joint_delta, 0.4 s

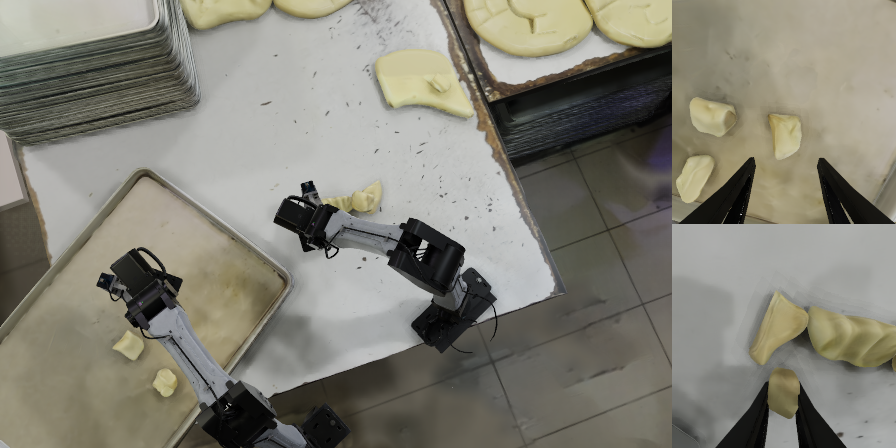R joints 21 106 65 -43 9 47, 329 -130 18, 15 -10 -98, -45 -89 3, 27. L joints -2 114 102 -64 -9 -29, 441 235 138, 25 15 -96, 46 -89 -2, 64. Camera 96 46 1459, 15 -15 -98, -68 -73 0

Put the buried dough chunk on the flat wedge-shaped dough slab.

R501453609360503501497 L500500500500500500501
